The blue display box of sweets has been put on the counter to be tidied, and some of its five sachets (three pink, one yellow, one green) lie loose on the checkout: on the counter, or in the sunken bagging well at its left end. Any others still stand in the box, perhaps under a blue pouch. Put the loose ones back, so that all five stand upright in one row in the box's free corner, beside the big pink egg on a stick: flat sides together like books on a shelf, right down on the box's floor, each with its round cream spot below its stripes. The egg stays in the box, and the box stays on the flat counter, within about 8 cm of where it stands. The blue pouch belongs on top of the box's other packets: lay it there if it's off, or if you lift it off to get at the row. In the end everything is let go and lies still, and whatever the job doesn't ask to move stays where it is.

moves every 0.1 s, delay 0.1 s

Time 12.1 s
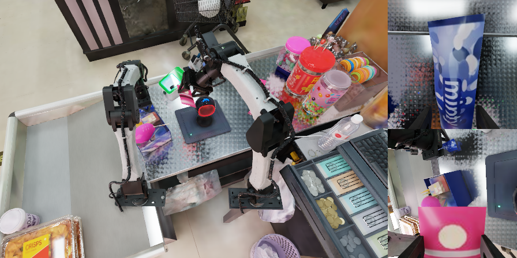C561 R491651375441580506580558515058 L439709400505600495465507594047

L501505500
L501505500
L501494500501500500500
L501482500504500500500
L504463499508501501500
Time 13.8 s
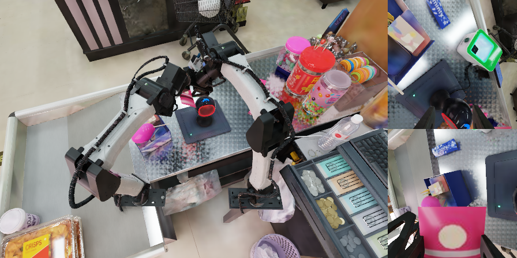C561 R491651375441580506580558515058 L476650363490574567524436573040

L538458454550512513500
L534472461548509512500
L533478467546506509500
L523489489537499505500
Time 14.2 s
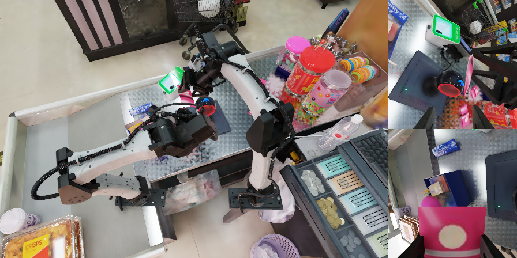C561 R491651375441580506580558515058 L493645346498539592554423534040

L518497506529494503500
L508501525518491500500
L503502535511492498500
L500495528507494495500
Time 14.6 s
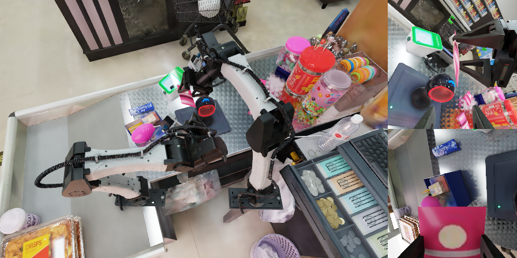C561 R491651375441580506580558515058 L496649351492520598560423521040

L503491514506498495500
L507491503504501495500
L505496500503501496500
L503498500502501497500
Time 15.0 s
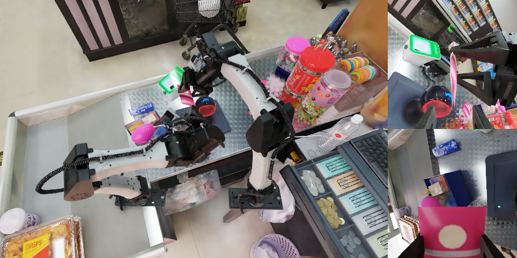C561 R491651375441580506580558515058 L496647355489517598559421520040

L502499499502501497500
L501499499501501497500
L501498499501500497500
L500497500501500497500
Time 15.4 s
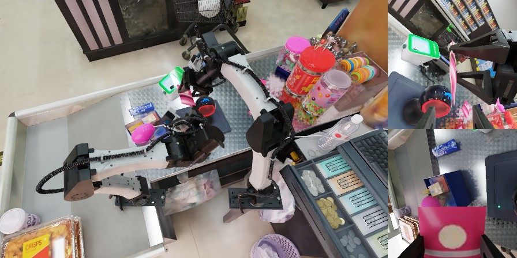C561 R491651375441580506580558515058 L496648355490516598558421519040

L499497500
L499498500
L498498499
L498499499
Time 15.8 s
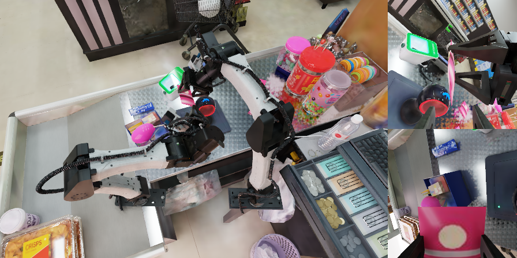C561 R491651375441581506580558515058 L497647355490516598557420519040

L498499499
hold
hold
hold
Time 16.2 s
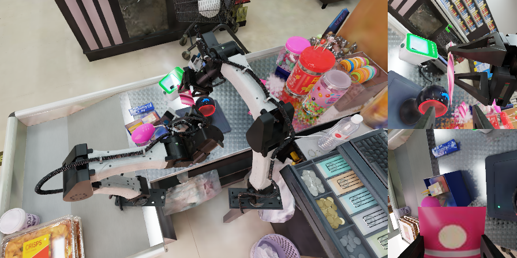C561 R491651375441581506580558515058 L496647355490516598556419518040

L499503507501500500500
L498505514502500500500
L498504520
L500499524502501498500
L504495522502503497500
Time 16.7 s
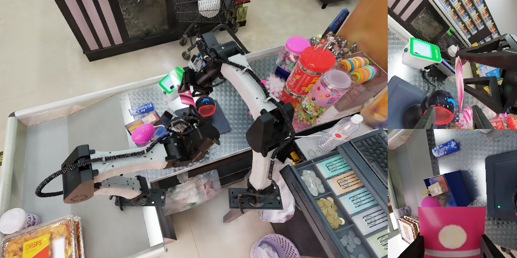C561 R491651375441581506580558515058 L493650359486514598558421519040

L507496520501505497500
L509498514500505498500
L510499509500505498500
L511501505499505499466
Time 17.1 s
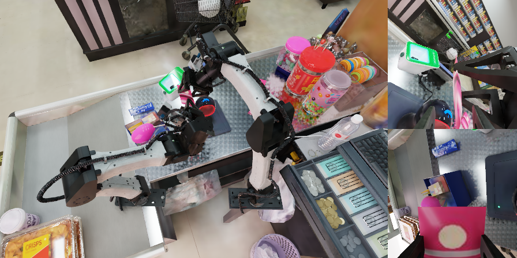C561 R491651375441581506580558515058 L492648363486512598556419518040

L510502505499505500466
L509503504499504500486
L508504504499504501500
L508504504499504500500
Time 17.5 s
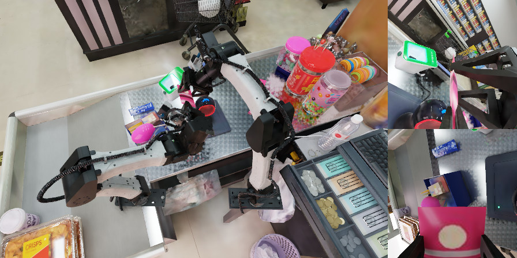C561 R491651375441580506580558515058 L492648363487512598555419517003

L507504503499504500500
R499500498499500501517 L507504502499503501500
R498500497499500501517 L505503501499503501500
R498500496498499501510 L504502500
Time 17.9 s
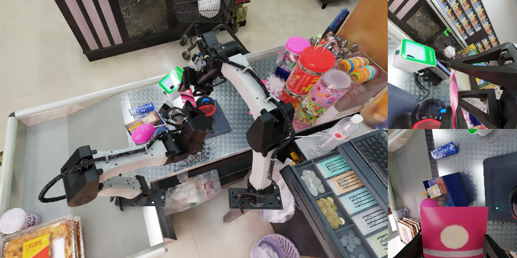C561 R491651376442581508581557515074 L494649364490513599557419516003

R498500496
R498500497
R498500497
R505491495499499501507 L501500488
R512481494499499501507 L503499478
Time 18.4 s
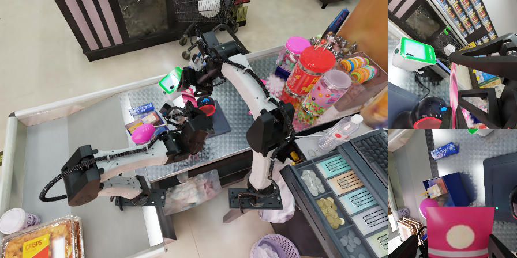C561 R491651376441581507581557515077 L494649364490513599557419516003

R533482496500496498511 L488500477496497495500
R552487501502493496507 L470501480492493492500
R567509507503488492500 L447501493486488487500
R575533505502485486500 L433496502483484481500
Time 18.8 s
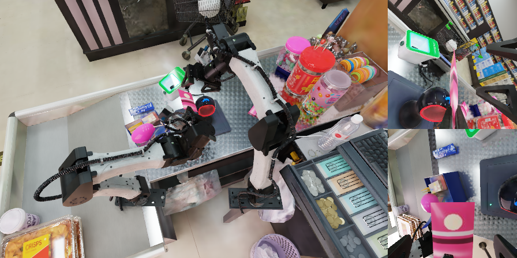C561 R503644377442581509581555521087 L492651359492521597552417522004

R575548503501481484500 L422496507479480478500
R575557503500479482500 L421502505476479477500
R577560504500478480500 L425508500472478476500
R579561505501478480500 L429511495469477475500
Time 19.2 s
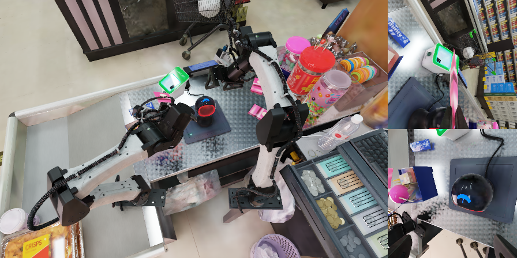C561 R528656383452587507582542539087 L463651364477548585518417552004

R579561504501477479500 L433511491467477474500
R579561504500477479500 L438513489466477474500
R579561507501477479500 L446520489465480472500
R579562509501477479500 L452523488466482470500
